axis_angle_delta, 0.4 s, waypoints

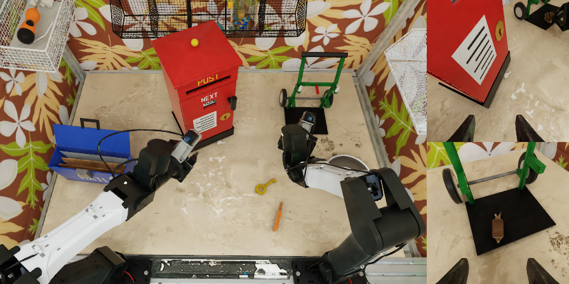R 427 -264 63, 79 -32 -52, -38 -92 -1, 61. L 317 94 166, 71 -43 -56, -62 -75 -21, 45. Camera -5 10 855, 45 2 -89, 1 -100 -2

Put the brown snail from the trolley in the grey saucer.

right position: 2.8 -1.3 -2.3; rotation: -0.68 0.73 0.08 1.2; gripper: 6.0
left position: 0.4 0.0 1.4; rotation: -0.49 -0.83 0.26 4.0; gripper: 4.5
